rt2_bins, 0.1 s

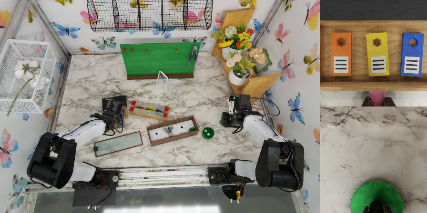R 262 -332 27, 33 -3 -94, -10 -99 0, 16. L 279 236 20, 41 7 -91, 15 -99 -1, 15. Camera -91 16 901, 45 -1 -89, -3 -100 0

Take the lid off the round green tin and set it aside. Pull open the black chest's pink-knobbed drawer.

0 128 128 128 128 128 128 254 128 128 128 128 128 128 226
